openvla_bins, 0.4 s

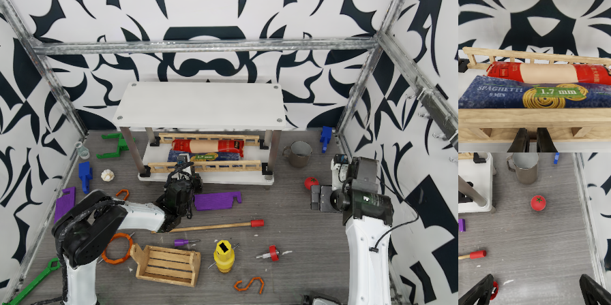R 281 123 753, 6 8 99, 100 6 -7, 92. L -133 57 955, 7 -60 79, 99 -2 -11, 10. Camera 889, -1 -63 -77

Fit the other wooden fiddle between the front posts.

128 128 128 128 128 128 252 129 135 137 127 125 132 0
